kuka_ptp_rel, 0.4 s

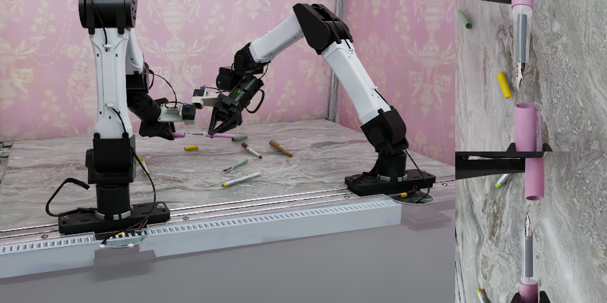R joints 27 128 98 -55 -50 -23, 330 12 80, -31 71 -64, 66 -32 -68, 11. L joints -16 97 49 -1 27 98, 369 117 75, 44 -59 -68, -65 32 -69, 16. Camera -898 383 376, 91 -31 -26, -32 -95 0

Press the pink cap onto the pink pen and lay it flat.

R: PTP_REL {A1 -0.08, A2 0.03, A3 0.05, A4 -0.10, A5 0.00, A6 -0.13}
R: GRIP(0.0)
L: PTP_REL {A1 0.00, A2 -0.02, A3 -0.09, A4 0.02, A5 0.00, A6 0.00}
L: GRIP(0.0)
